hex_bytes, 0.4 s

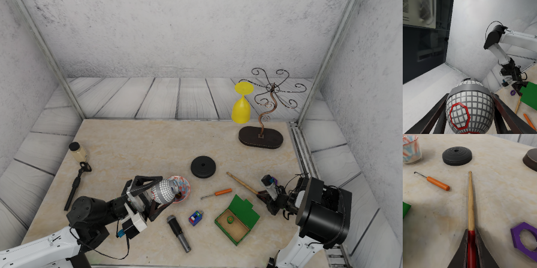R 238 879 437, -61 58 54, 67 1 74, 12. L -101 546 286, 91 -36 21, 41 83 -37, 64. Camera 895, 0 75 66, 100 1 0

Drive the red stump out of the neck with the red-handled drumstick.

A277B27228817E6713FFF6E086F68B672813968712
